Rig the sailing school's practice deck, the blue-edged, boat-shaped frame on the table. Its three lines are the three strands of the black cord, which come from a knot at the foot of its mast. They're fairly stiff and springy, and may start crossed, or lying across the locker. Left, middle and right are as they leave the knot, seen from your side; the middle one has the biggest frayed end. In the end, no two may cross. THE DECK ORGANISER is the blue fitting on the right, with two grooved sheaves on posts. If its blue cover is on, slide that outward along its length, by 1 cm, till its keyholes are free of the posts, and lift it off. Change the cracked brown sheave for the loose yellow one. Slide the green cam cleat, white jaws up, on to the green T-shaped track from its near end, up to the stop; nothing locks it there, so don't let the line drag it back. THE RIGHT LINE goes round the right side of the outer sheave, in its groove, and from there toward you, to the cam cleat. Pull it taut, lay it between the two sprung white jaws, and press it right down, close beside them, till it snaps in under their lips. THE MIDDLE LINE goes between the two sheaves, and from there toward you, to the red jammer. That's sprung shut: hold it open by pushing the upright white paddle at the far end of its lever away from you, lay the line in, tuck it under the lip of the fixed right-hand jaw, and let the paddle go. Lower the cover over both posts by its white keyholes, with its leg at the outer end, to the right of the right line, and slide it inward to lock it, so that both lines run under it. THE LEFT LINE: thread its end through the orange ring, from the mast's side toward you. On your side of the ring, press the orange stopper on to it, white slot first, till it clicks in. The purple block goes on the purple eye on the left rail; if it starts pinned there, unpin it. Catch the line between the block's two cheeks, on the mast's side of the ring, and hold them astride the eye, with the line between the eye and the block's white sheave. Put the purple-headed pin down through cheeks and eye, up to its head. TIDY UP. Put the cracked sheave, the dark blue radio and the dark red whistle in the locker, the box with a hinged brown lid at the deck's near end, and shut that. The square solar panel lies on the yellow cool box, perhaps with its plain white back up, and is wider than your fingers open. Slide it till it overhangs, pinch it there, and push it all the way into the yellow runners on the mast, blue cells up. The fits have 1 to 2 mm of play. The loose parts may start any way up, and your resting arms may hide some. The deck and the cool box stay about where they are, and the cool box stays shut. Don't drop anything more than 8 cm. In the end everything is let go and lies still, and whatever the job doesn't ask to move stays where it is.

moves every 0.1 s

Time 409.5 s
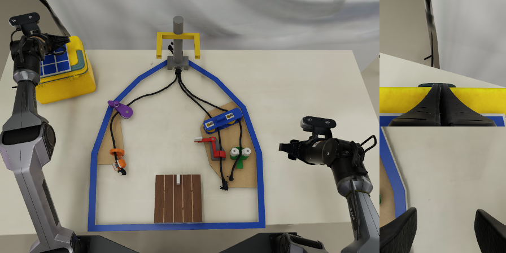C565 R588679316505593535598501483054 L387675409477564573595500530000

L503509483494499499500
L503510482494499499500
L503510482494499499500
L503510482494500499500
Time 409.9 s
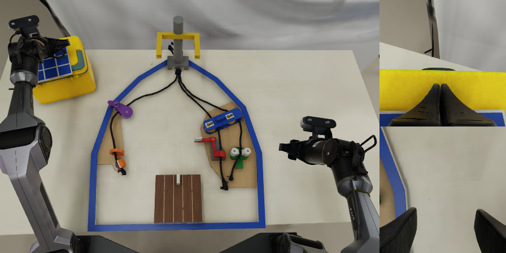C565 R588679316505593535598501483054 L388675405477567571595499531000

L504510482493500499500
L503510487494500500500
L501510491495500500500
L501498494496500500500
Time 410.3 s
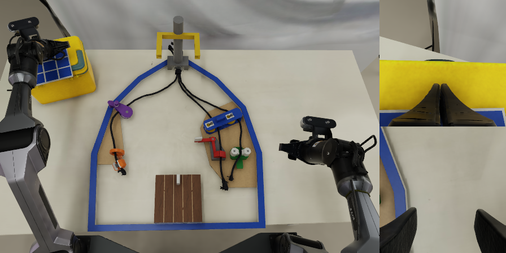C565 R588679316505593535598501483054 L389675403478569569595499531000

L501486495496500500500
L502479492496500500500
L503474491
L504482487
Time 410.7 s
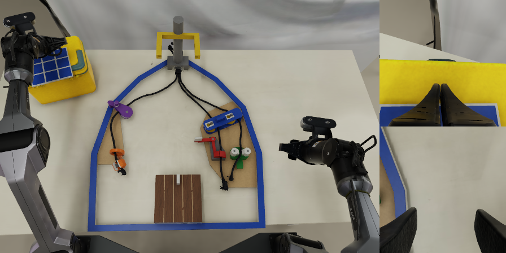C565 R588679316505593535598501483054 L389670400478571566595500532000

L505486486
L506491486
L505494489
L505495491
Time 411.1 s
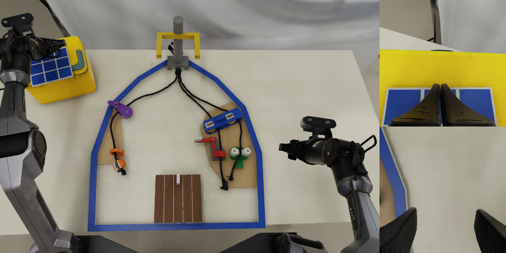C565 R588679316505593535598501483054 L390668396478572565595500532000

L504494493
L504493493502501502500
L504493493502501502500
L503493495
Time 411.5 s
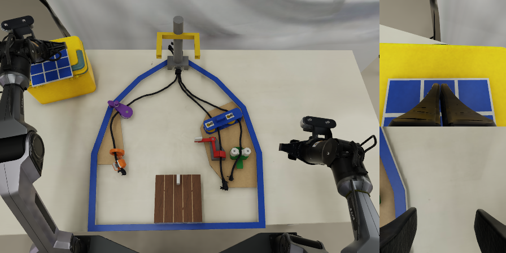C565 R588679316505593535598501483054 L391668393479572566595500531000

L502494498
L501495500
L500495500
L501495500
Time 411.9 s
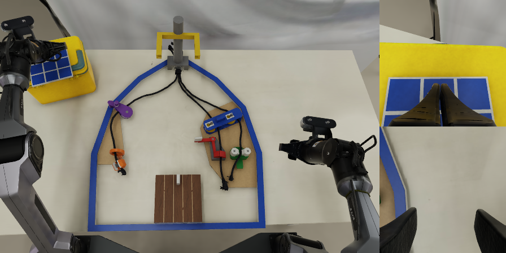C565 R588679316505593535598501483054 L391667393479572566595500531000

L500495500
L500496500
L500498500
L500499500
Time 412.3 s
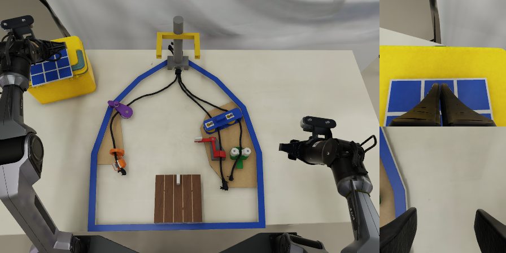C565 R588679316505593535598501483054 L391666393478571567595501531000

hold
hold
L492490500502502505507
L484480500503504510507
L476480500504507517508
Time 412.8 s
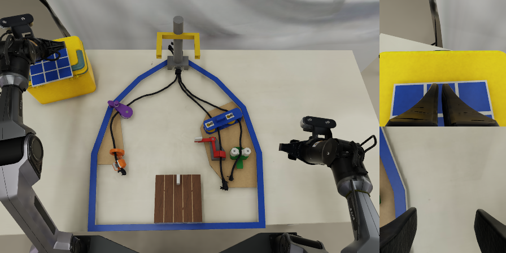C565 R588679316505593535598501483054 L390663393476569569596506528004

L470484499505508521505
L468490498505509523505
L469495496504509523500
L473496495503509522506
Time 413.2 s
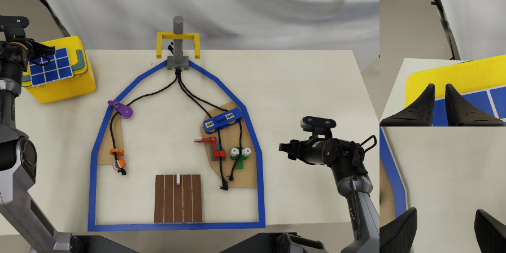C565 R588679316506593535598501483054 L381661392468559575594527519010

L476495495503510522500
L479494494503510523506
L481494493503511523500
L485495492503511522506
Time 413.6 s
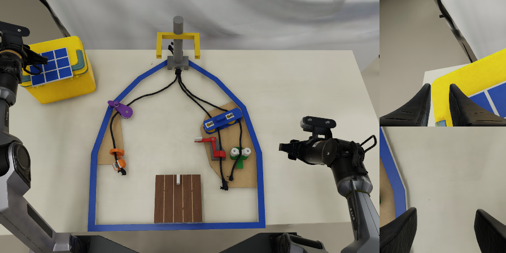C565 R588679316506593535598501483054 L376659390465549580587549508017

L487496492503511522500
L490497491502511522506
L492497490502512522500
L496498488502512522506
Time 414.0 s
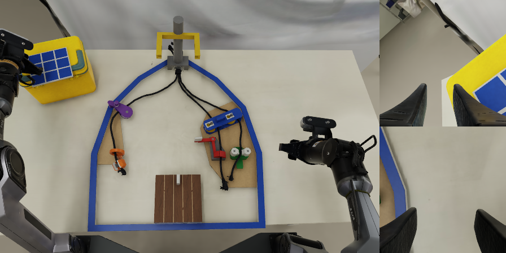C565 R588679316506593535598501483054 L374659387466539586573568498025

L498498488503513521500
L501499487503513521506
L503500486503513520500
L507501484503513520506
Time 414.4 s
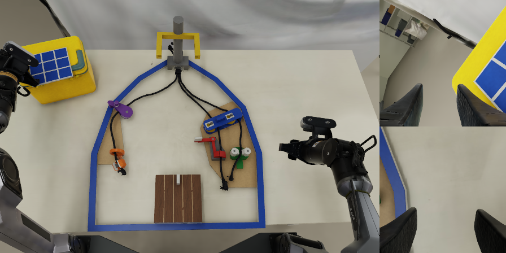C565 R588679316506593535598501483054 L375659383473530591555583489032

L509502483503514520500
L512502482504514519505
L514503481504514519500
L518504479505515519500
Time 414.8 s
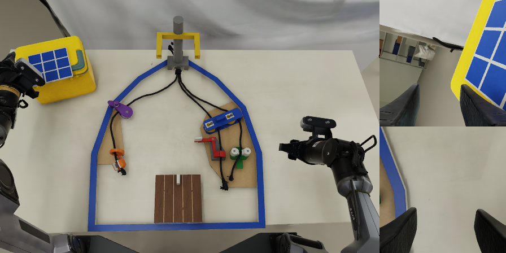C565 R588679316506593535598501483054 L379660378482523596537592485037

L520505478505515518500
L523506475506515517500
L526506473507516517500
L527508472508515516500
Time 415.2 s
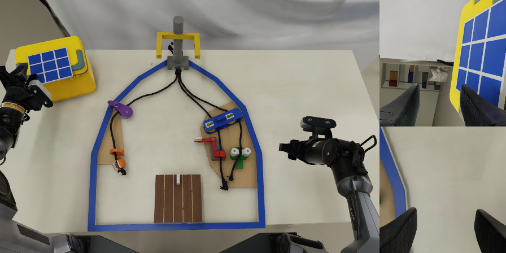C565 R588679316506593535598501483054 L389662369499514599513598486038

L526510473508514514500
L521509477507511511500
L511513488505506506500
L503516497503502503500
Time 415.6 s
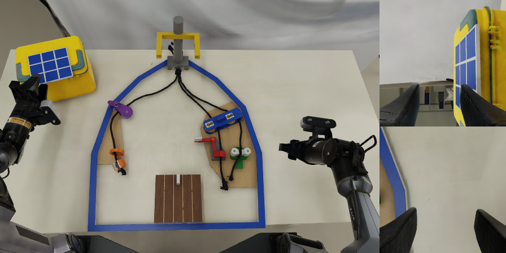C565 R588679316506593535598501483054 L397664363511507599500600493038

L499519503
L496522504
L495520504
L496518503
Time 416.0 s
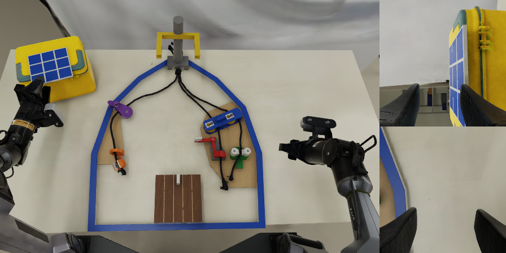C565 R588679316506593535598501483054 L397668364511506599498600494038

L497516503
L497516503
L497516503499499499500
L497515503
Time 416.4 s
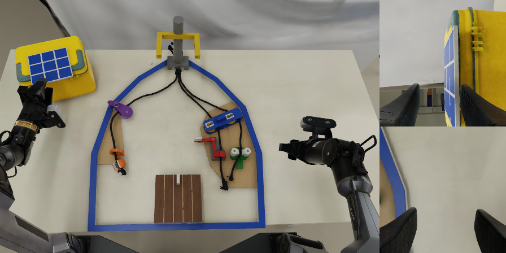C565 R588679316506593535598501483054 L398671364511506599498600494038

L497512502
L496509501
L495507501
L495507501
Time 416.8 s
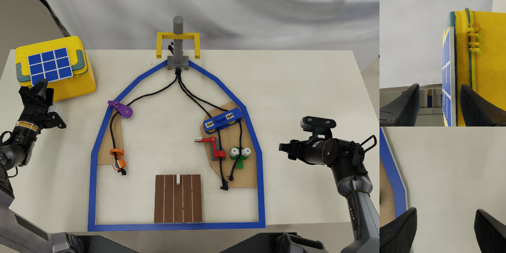C565 R588679316506593535598501483054 L398672364512506599498600494038

L495507501499498499500
L495507501
L496506501
L497503501
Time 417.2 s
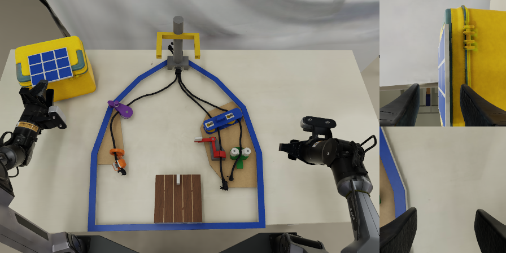C565 R588679316506593535598501483054 L397674365511507599499600493038

L498501500
hold
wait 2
L501501508501499500500
L502502514502498499500
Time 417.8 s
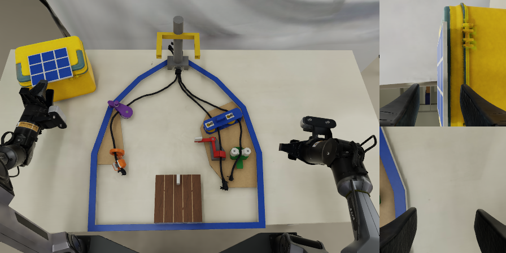C565 R588679316506593535598501483054 L397675365509507599499600493038

L503502518503498500500
L503500513
L502499511
L502498511502500500500
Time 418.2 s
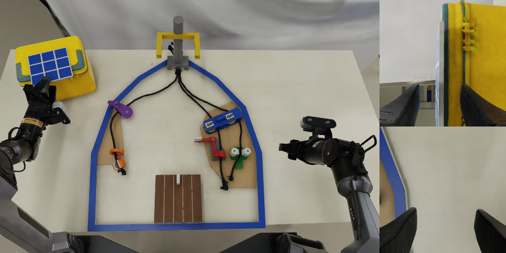C565 R588679316506593535598501483054 L397676369508505600499600495038

L503499511
L504499511502500500500
L504499511
L503499511502500500500
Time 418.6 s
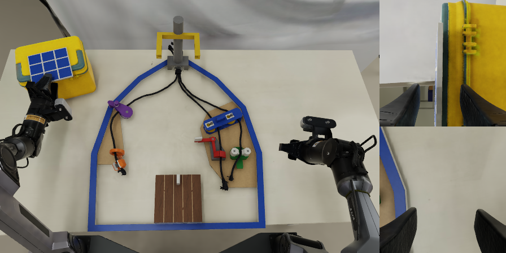C565 R588679316506593535598501483054 L397676373507504600500600496038

L503498508
L502498505
L502497503
L502497503501500501462
